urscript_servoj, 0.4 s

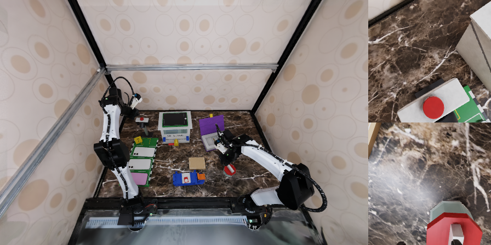R joints 27 81 60 -65 -2 -2, 214 -187 111, 5 7 -100, 49 -87 -4, 37. L joints 14 115 124 -73 24 41, 469 349 259, 50 -30 -81, -54 -84 -2, 0. Camera -130 60 887, 64 -1 -76, -1 -100 0
servoj([0.4799, 1.4102, 1.0399, -1.1299, -0.0357, -0.0296]) # right
rq_move(157) # right
servoj([0.2472, 2.0147, 2.1695, -1.2664, 0.4184, 0.7155]) # left
rq_move(255) # left

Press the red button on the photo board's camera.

servoj([0.4146, 1.3475, 0.9976, -1.2387, 0.0044, -0.0857]) # right
rq_move(158) # right
servoj([0.2496, 2.0237, 2.1711, -1.2807, 0.4217, 0.7186]) # left
